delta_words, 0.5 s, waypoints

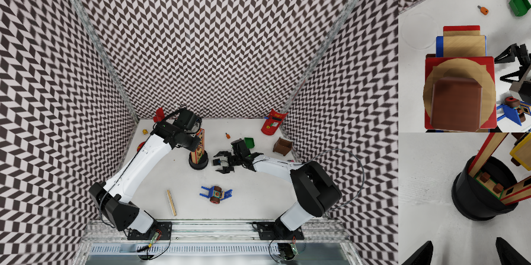R 96 731 359, -71 67 20, -11 -38 92, 76. L -33 543 375, 27 87 42, 86 -2 -51, 32. Camera 797, -1 78 63, 100 1 0

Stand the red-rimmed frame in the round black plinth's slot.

R right 0 open 1 L left 7 down 29 near 11 tipnear 5 tipleft 3 close 32
